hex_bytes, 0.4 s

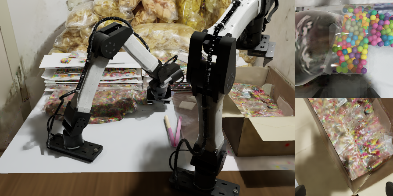R 319 324 847, 21 88 43, 91 -2 -41, 94. L 47 622 1114, -4 80 60, 100 3 2, 49. Camera 642, 0 48 88, 100 0 0

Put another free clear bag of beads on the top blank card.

8008008008008008000008C07D98CD82D8077F97C0
